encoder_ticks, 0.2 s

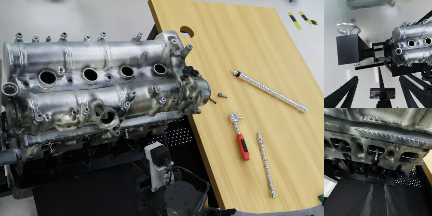R joints 51 73 4 39 35 11, 239 -77 62, 88 20 -43, 27 -95 12, 28. L joints 13 77 97 -85 8 12, 270 274 307, 44 -2 -90, 0 -100 2, 92. Camera 1 214 740, 44 -44 -78, -22 -90 38
2628,2881,2095,2492,2441,2169,28,2201,2920,3157,1081,2136,2182,92

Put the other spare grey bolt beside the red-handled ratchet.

2665,2946,2113,2634,2536,2204,29,2201,2920,3157,1081,2136,2182,92
